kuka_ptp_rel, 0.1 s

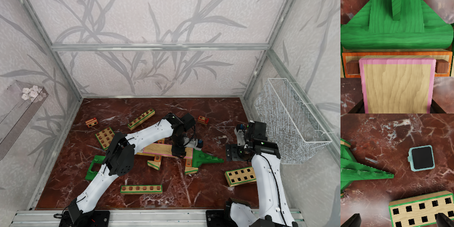R joints -14 59 52 -59 -5 -13, 230 -347 171, 42 0 -91, 0 -100 0, 82. L joints -51 142 129 -68 10 46, 299 -116 58, -5 -22 -97, -99 14 2, 63. Camera -130 -57 876, 64 0 -77, 0 -100 -1

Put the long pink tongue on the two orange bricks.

L: PTP_REL {A1 -0.15, A2 0.19, A3 -0.17, A4 0.33, A5 -0.43, A6 -0.11}
L: GRIP(21.6)
